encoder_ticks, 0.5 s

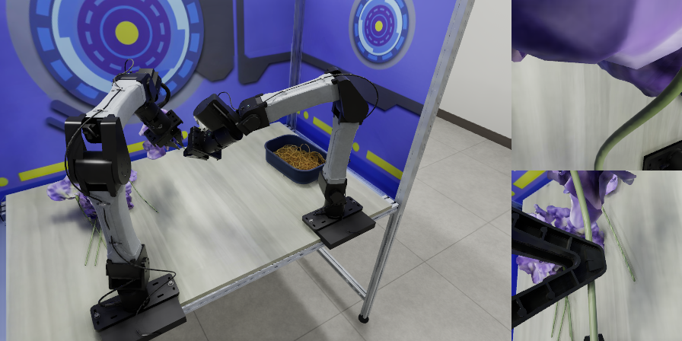R joints 68 87 71 -23 26 70, 231 62 237, 67 48 -57, 1 -77 -63, 1. L joints -32 92 93 -68 20 -39, 279 68 241, 13 -48 -87, 2 -87 49, 11. Camera -581 316 765, 70 -41 -58, -51 -86 0
2820,3035,2850,1784,2347,2849,1,1683,3098,3107,1273,2271,1600,11

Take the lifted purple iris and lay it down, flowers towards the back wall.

2769,2974,2751,1839,2325,2802,0,1798,2975,2999,1248,2230,1779,10
